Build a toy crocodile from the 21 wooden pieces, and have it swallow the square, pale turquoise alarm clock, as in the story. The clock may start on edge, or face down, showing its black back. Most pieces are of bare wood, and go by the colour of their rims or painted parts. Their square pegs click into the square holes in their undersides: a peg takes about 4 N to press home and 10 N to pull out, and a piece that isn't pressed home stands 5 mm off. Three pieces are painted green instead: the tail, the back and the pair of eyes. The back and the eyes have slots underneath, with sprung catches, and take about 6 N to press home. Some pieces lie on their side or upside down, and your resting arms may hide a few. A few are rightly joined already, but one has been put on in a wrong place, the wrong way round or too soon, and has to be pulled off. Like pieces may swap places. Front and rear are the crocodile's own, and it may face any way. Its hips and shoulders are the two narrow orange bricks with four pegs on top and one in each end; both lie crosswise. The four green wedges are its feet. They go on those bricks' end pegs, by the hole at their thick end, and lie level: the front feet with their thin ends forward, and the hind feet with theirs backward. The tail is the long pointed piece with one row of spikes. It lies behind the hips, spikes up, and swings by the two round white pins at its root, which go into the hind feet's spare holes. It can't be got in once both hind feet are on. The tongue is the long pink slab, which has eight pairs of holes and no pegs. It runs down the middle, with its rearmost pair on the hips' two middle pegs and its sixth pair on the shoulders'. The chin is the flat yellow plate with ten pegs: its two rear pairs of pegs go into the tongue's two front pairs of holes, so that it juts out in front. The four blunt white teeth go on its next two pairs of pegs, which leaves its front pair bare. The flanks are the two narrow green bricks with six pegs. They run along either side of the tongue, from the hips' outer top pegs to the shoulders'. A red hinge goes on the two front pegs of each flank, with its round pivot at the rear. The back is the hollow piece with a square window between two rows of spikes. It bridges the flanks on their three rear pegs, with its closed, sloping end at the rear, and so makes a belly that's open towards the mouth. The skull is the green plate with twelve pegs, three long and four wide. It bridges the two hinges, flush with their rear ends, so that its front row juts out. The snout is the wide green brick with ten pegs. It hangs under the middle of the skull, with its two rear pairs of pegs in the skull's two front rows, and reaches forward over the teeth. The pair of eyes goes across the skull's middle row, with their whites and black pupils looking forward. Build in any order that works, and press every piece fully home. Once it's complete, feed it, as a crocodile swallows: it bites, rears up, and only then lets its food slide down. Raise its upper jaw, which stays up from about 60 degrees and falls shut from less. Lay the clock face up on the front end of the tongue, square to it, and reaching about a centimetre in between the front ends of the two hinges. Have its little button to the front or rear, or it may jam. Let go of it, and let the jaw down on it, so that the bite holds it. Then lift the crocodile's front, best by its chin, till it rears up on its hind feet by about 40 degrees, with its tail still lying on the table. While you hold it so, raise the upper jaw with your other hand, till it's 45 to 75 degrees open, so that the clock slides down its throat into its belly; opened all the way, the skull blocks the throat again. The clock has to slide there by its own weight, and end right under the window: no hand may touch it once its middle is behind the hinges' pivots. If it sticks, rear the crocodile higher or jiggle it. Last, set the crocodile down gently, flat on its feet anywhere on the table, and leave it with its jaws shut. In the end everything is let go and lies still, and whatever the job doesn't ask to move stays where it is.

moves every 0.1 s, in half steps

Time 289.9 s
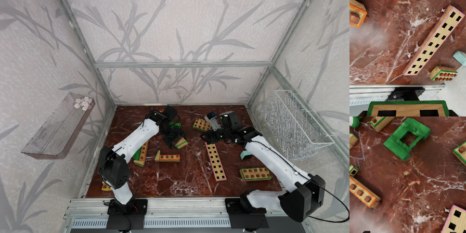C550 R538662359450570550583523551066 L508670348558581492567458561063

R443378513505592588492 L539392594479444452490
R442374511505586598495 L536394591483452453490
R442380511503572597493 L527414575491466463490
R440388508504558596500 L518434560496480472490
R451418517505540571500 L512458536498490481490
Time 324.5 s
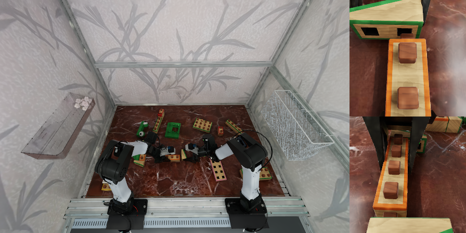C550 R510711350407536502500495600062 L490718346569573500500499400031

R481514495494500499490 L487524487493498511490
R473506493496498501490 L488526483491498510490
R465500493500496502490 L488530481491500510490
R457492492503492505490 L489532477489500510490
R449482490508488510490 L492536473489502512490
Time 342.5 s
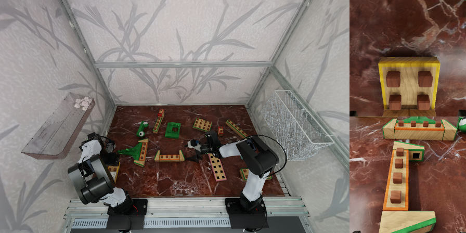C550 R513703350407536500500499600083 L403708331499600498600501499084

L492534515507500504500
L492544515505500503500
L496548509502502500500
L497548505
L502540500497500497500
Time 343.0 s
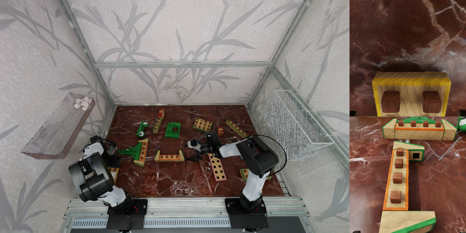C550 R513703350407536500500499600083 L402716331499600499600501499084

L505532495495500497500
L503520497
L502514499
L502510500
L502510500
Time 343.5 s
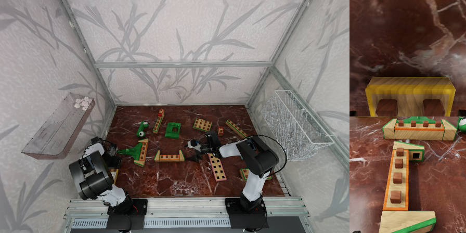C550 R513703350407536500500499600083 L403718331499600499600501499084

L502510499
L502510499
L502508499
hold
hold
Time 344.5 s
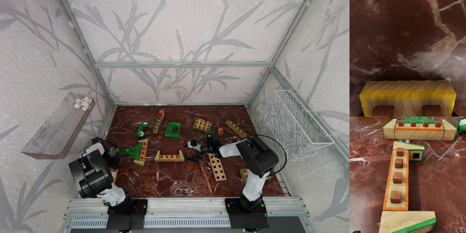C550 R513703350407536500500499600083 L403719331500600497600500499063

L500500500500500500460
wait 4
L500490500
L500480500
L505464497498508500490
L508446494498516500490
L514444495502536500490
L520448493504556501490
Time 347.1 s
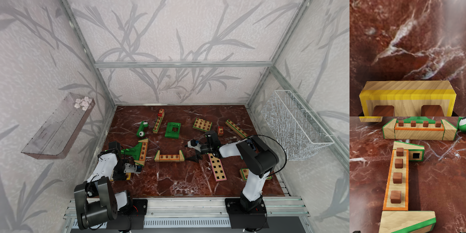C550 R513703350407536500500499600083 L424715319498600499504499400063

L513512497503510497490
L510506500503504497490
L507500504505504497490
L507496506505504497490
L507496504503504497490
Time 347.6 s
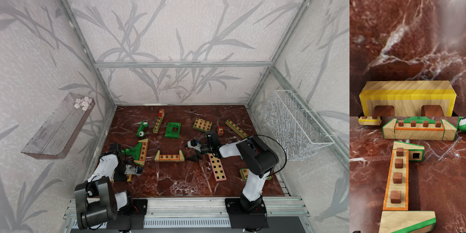C550 R513703350407536500500499600083 L425717319498600499502499400063

L507494504503504495490
L507494504503502495490
L507494504
L505496503
L503496503
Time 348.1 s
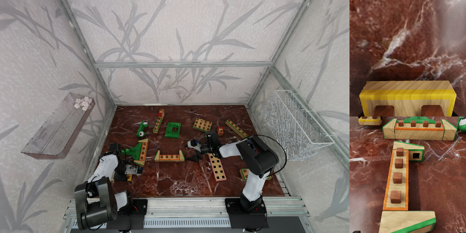C550 R513703350407536500500499600083 L426716319500600500500500400063

hold
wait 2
L497502503501500502490
L496506509503500503490
L496512507
L497518505
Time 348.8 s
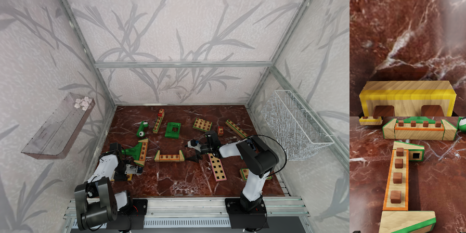C550 R513703350407536500500499600083 L426716320500600502500502400063

L500518498500500502490
L502516492
L501510494
L499508496
L499506498
L499506498
L499506498
L499506498
L499506498
L499506498
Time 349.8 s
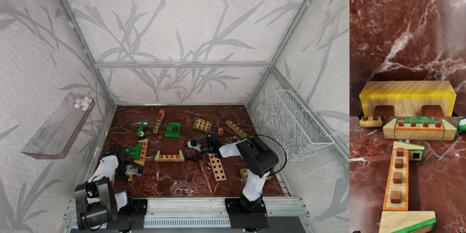C550 R513703350407536500500499600083 L426718320500600502500502400063

L499506498
L499504498
hold
hold
hold
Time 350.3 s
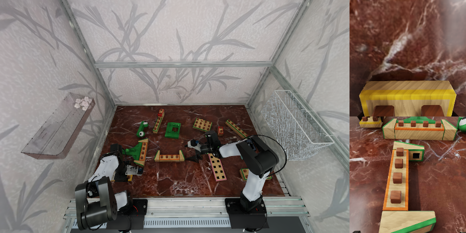C550 R513703350407536500500499600083 L426718319500600501500501400063

hold
hold
R516512504490514489500 L502498500500500498522
R531524508480530479500 L504496501503500497522
R561528504469552466500 L504496501503500497520
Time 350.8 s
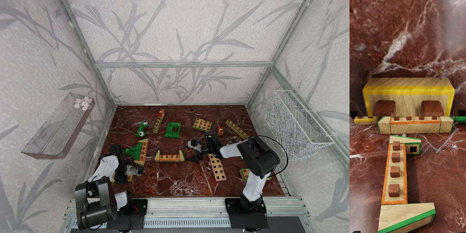C550 R516705350409541505507503600083 L426718319500600501500501400083

R583524504461568458500 L504496501
R600516502461582456500 L504496501
R611516500461590456500 L504496501
R618518496465596459500 L504496501
R621518494470598462500 L504498499
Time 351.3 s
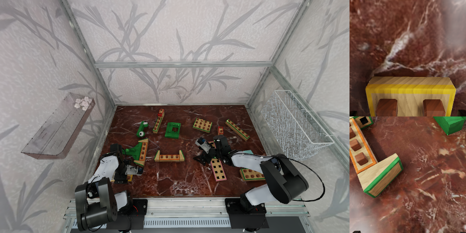C550 R533703350431563536555513583083 L426718320500600503500503400083

R621516494477600466500 L504490499
R619512492483600469500 L502480499
R617506491492600475500 L502460492496502499500
R617500493499600479500 L502444492494502499500
R606494495508590485500 L499444498498500500500
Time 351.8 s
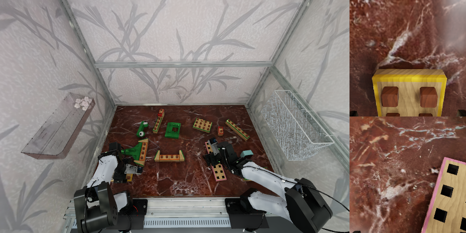C550 R551702349468572562591507540083 L426712320501600503499503400083

R593492498513582489500 L498452500498500500500
R567500504514560493500 L499472496
R541508508512540495500 L499484498
R525520506506522493500 L499490498
R511524505501508494500 L498492501
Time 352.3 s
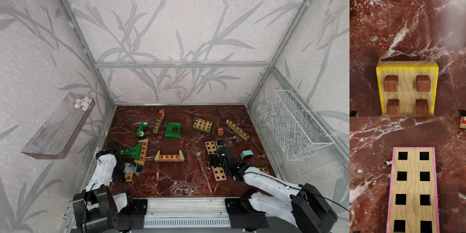C550 R560704348489570570599502513083 L427709319501600501499501400083

R505516505501504494500 L497492503
R502506507 L497492505
R502496509 L497492505
R502496507 L497496503
R502496507
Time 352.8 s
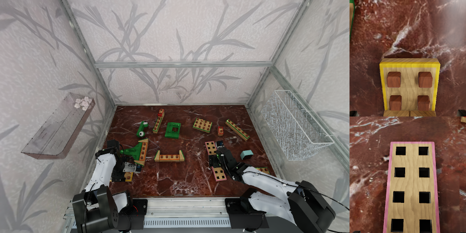C550 R561705348490571570599501513083 L426708320501600502499502400083

R502496507
R503498505
R501498504
hold
hold
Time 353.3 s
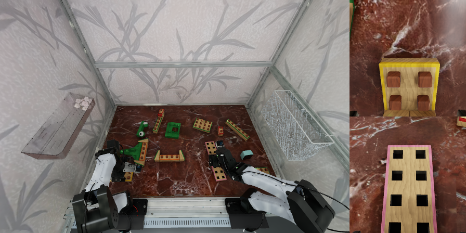C550 R561705348492570571599500512083 L426708320501600502499502400083

hold
hold
R491498512505498505500
R484498525512498509500
R482512531510498509500
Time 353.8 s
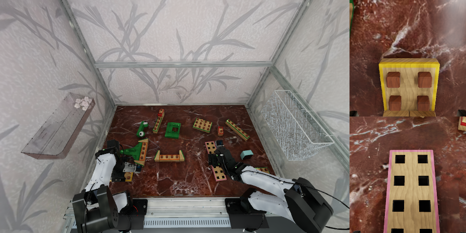C550 R560705350491568573599501512083 L426708320501600502499502400083

R487526530509498506500
R492534525505496503500
R498536518501496502500
R500532510498496501500
R501530502496496499500
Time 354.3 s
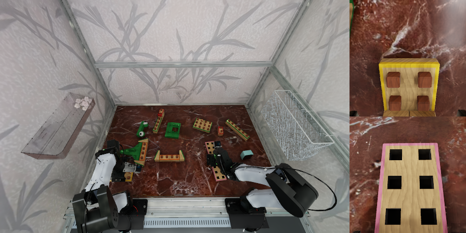C550 R560713353492568573599500511083 L426708320501600502499502400083

R500520500
R500512498
R498504500
hold
R500504498
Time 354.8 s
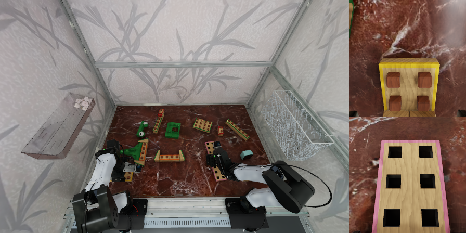C550 R560715353492568572599500511083 L426708320501600502499502400083

R501506496
R501506496
R499504496
hold
hold
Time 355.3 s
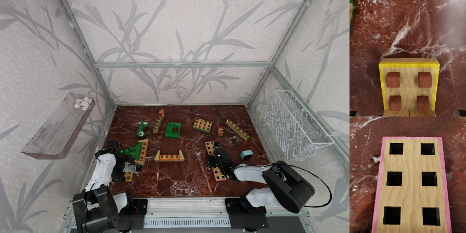C550 R560715353491569572599500513083 L426708320501600502499502400083

hold
R500500500498502500460
R500500500498502500460
R500500500498502500460
R500500500500502500460
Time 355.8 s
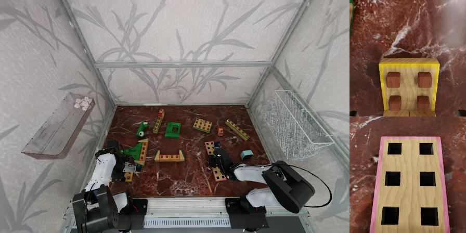C550 R560715353491569572599500513063 L426708320501600502499502400083

R500500500500500500460
R500500500500502500460
hold
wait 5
R502490500 L508492508507490498500
R502482500 L517486516512480495500
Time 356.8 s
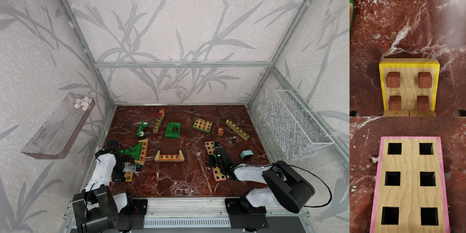C550 R560715353491570571599500512063 L426708320501600502501502400083

R494462499498500508490 L538466540527442484500
R484444496498498516490 L557448563540408473500
R451414509501498546490 L571430581547390458500
R419394519505498573490 L574420592550384446500
R400382529506496594490 L576416595546394437500
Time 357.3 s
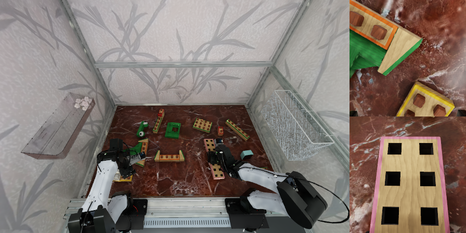C550 R555705353480567571598520509063 L437699329510596527550519416083

R395372534508494603490 L575410598546404431500
R395362536509490605490 L575404596543416424500
R392346540513486606490 L577398597543424418500
R392334540514482604490 L580392595540434411500
R395330536515478600490 L581390592535442406500
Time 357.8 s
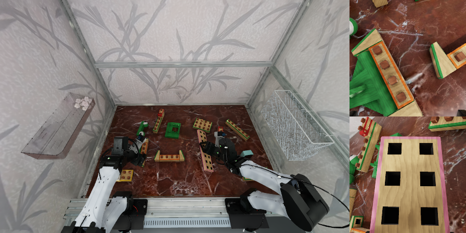C550 R541689359448549570572569506063 L451685343528578556588503452083

R398334531512472595490 L582390586528452400500
R403338526511466591490 L581390581525462397500
R408338523508462584490 L583390576520472394500
R411336520509458580490 L583388572514480392500
R412338516509454574490 L584386568507490393500
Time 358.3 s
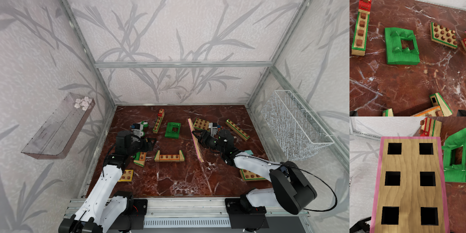C550 R526672366423522560532595506063 L465671356551551569584453472083

R417344513508452570490 L584382562506498392500
R425356511509454558490 L581384557499506395500
R432364510511456550490 L582382551494514396500
R451388509516466537490 L579384548489522401500
R465412508519476525490 L579380546486528404500
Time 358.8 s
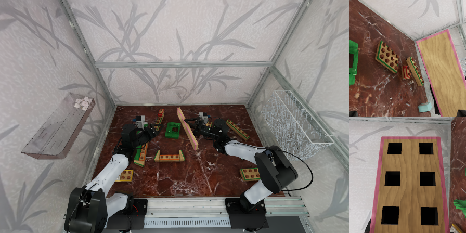C550 R512657374410500544502600503063 L479662368573523564542411484083

R482436498519484515490 L575380549489528417500
R490448491520488511490 L572384550491528426500
R495452488520490509490 L565406547496520448500
R497454489521492507490 L559430543502514466500
R497456489521492507490 L549446526509508482500
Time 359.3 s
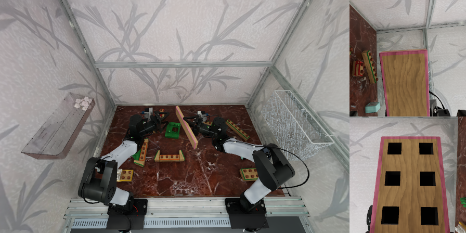C550 R511655374409498541499600502063 L491653379584505554508400496083

R496456491523494508490 L539458518513504491500
R498458491521494507490 L523464508514502493500
R499468494517496504490 L513464505515498496500
R501482496512498503490 L507464506515498496500
R502492499508500502490 L507464504515498496500
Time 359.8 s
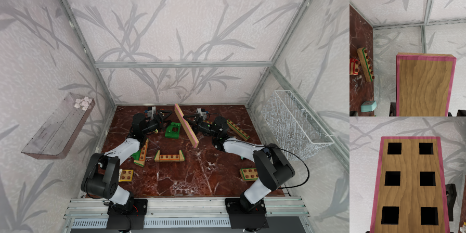C550 R510649373408491538495599511063 L494653380585504552507400496083

L507464504515498496500
R501504502 L507464504514498495500
R501508502 L505468503514498495500
R501510502 L503478503509498496500
R501510502 L500490502
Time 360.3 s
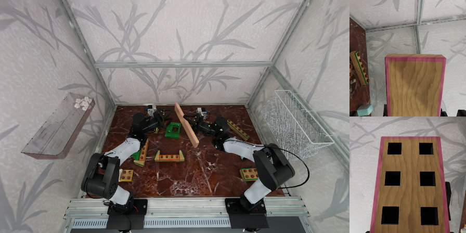C550 R510648373408490537495599513063 L495649380585499552505401490083

R500510502 L500496502
R500508502
R500508500
R500506500
R500506500
R500506500
R500506500 L508502508500498502500
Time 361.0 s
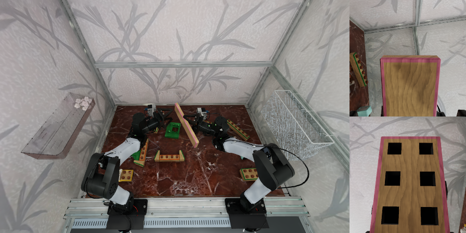C550 R510649373408490538495599513063 L495648381585498552505401489083

R500506500 L515502516500496502500
R500506500 L525502523
R500506500 L531504526499496504500
R500506500 L533504525
R500506500 L532506522
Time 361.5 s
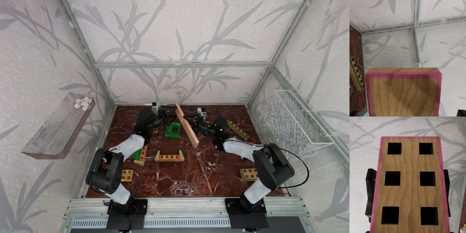C550 R510649373408490538495599513063 L501647384585498553504401488083

L524508518499498504500
L517510514499500504500
L508510508
L503510505
L500508502
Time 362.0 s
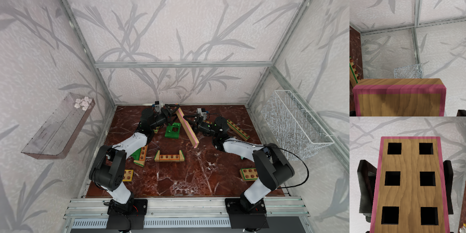C550 R510650373408491538495599512063 L504647386585498553504401489083

L500508502
L500508500
L500508500
L500508500
L500506500
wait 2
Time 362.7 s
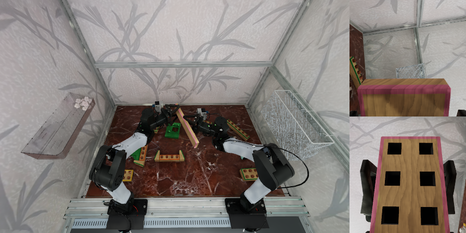C550 R510650373408491538495599512063 L504648386585499553506401489083

L500500500500500500460
L500500500500500500460
L500500500500500500460
L500498500502500499460
L500498500502500499460
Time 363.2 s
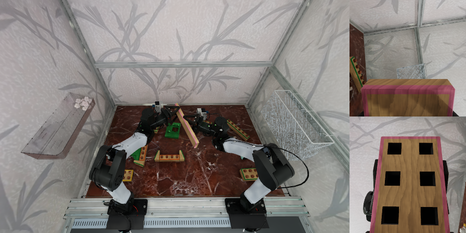C550 R510649373408491538495599512063 L504648387585500553506401489063

L500498500502500500460
hold
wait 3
R499498498502500500518
R499494496505498503518
R509496490506496501516
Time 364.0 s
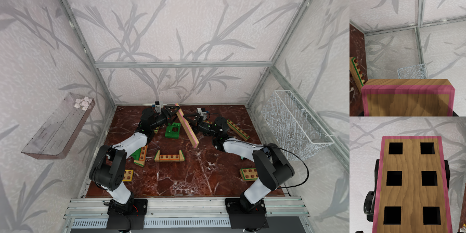C550 R510649373408490538495599513079 L504648387585500553507401488063

R520500484504494501500 L500496498
R542504473504494501500 L499494498
R560498465506494501500 L499494498
R559484467507498504500 L498498500497498497490
R551482475505500503500 L495502503495496497490
